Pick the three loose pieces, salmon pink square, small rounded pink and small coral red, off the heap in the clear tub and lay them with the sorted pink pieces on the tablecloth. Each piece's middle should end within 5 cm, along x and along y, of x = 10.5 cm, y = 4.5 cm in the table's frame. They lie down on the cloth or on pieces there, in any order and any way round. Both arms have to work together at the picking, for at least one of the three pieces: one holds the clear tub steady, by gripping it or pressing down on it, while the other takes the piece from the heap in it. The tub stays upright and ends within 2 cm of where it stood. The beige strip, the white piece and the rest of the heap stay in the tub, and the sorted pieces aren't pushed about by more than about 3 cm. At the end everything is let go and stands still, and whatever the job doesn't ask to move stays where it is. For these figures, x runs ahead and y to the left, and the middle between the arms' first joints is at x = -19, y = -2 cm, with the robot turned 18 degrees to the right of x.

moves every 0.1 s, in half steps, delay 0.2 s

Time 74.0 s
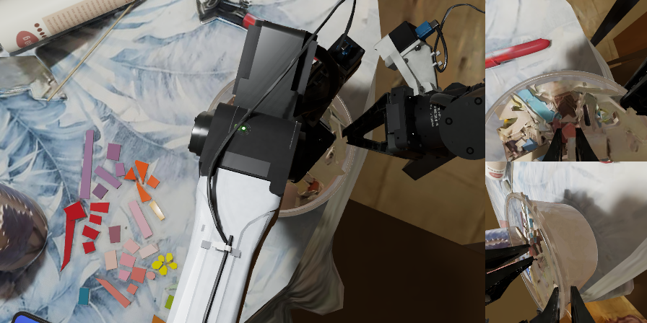C579 R532681287423563496563578501012 L518681293525591533576502435014

L502454499508500497500
L501460502508500497500
L501474502
L501494502
hold
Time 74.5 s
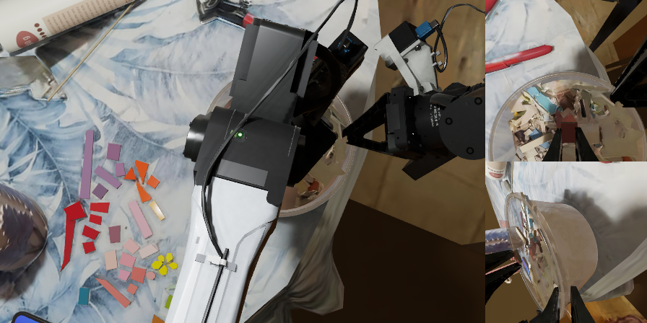C579 R532681287423563496563578501012 L518675292526590536576504435014

L502502503
hold
L502502503
L502502503
L502502503
hold
L501502502
L501504502
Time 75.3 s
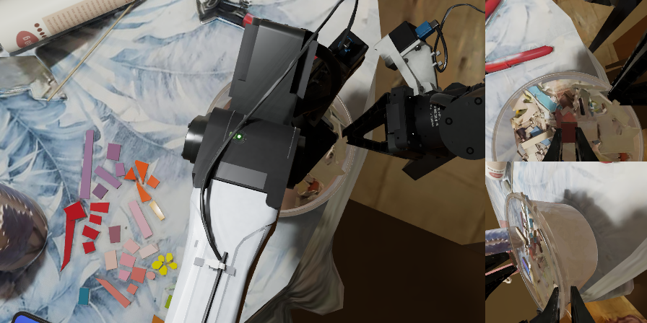C579 R532681287423563496563578501012 L518674292526590536576504435014

L500506500
L500506500
R500500500500500500518 L485498486
R500500500500500500518 L468490471
R497494500497502502510 L441484437503498500500
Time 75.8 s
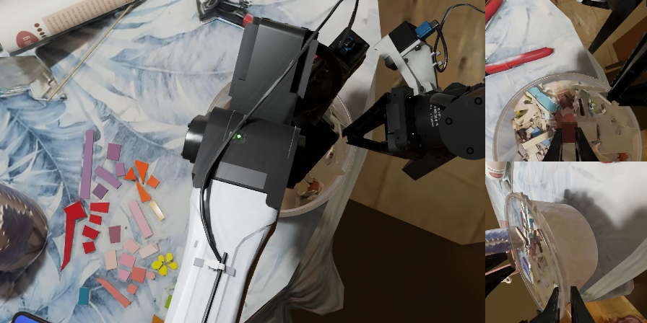C579 R533682287423564496564577501016 L519674292527589536576504435014

R493484498495502504500 L412468416508496501500
R509472498495502504500 L391460404512494503500
R525458496496502505500 L387466402515494504500
R543436498495502506500 L389488395514494505500
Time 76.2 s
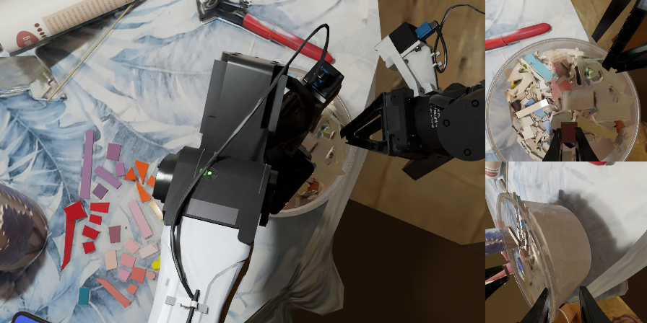C579 R533683287424565496565576503030 L511673283526589536577503437014

R555420494492504509500 L393506390509494506500
R552412493490506513500 L395510389509496506500
R531394492486506521500 L396510391509496506500
R505410494486508521500 L431508424508500504500
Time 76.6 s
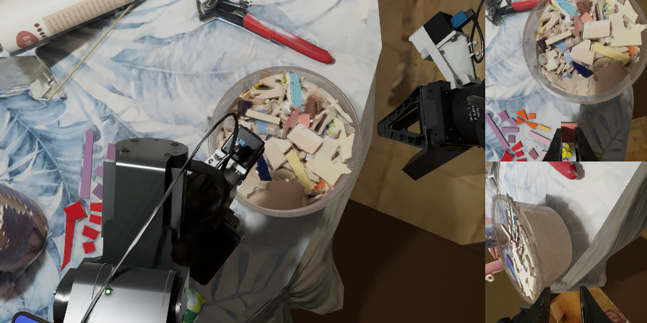C579 R545680289429570497570571509030 L492669267522587545582509443014

R488434494486508518500 L468508461505504504500
R484450495488508517500 L495512484502508503500
R485458494490508513500 L498516484498506501500
R485460494491506512500 L497516482
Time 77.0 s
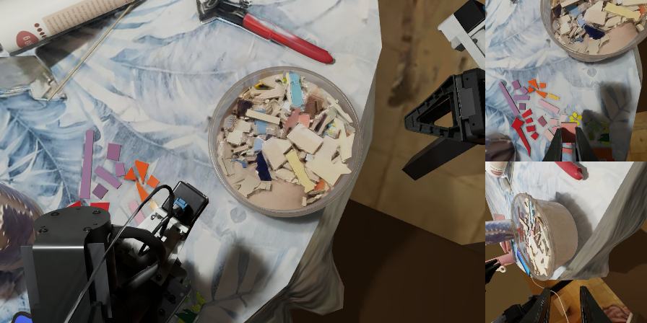C579 R549673289426567494567574506030 L482668258520585549583512446014

R485460494491506512500 L495516484
R489466496493506510500 L496510488
R493478498496504508500 L496502495
R496488498496502505500
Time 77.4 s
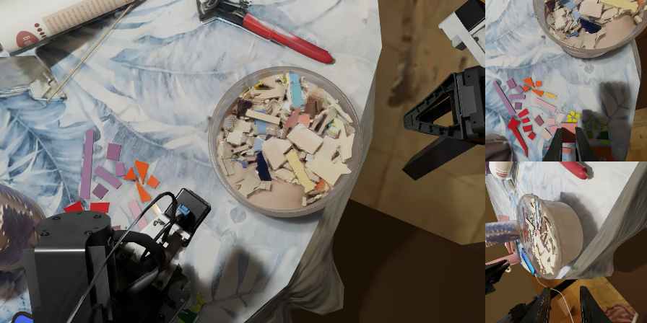C579 R548670288424565494565576504030 L482670256521585548582512444014

R496494498
R498496497
hold
hold
